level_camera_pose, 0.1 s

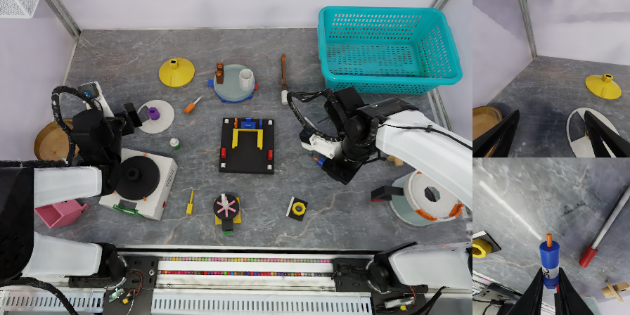R 225 643 224, 3 100 -2, 65 -1 76, 20. L -345 594 392, -27 31 91, 96 3 28, 95. Camera 693, -3 92 38, 100 3 0
R556661306503600498565499576020 L414649348473531591596503528095

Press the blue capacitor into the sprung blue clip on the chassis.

R556660306502600500565499576000
